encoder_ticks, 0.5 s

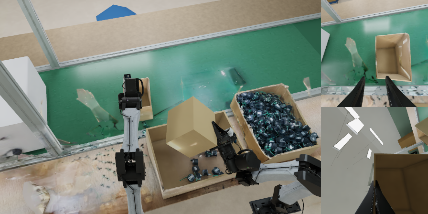R joints 56 83 32 79 36 112, 295 -59 330, 89 25 37, 11 69 -72, 3. L joints -9 124 121 -46 -12 -3, 572 255 218, 68 11 -73, 2 -99 -13, 45. Camera -154 251 1205, 54 -12 -83, -21 -98 0
2680,2996,2407,2950,2463,3318,3,1943,3456,3430,1525,1910,2014,45

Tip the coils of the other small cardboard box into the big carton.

2662,3023,2408,2893,2414,3317,0,1943,3456,3430,1525,1910,2014,46
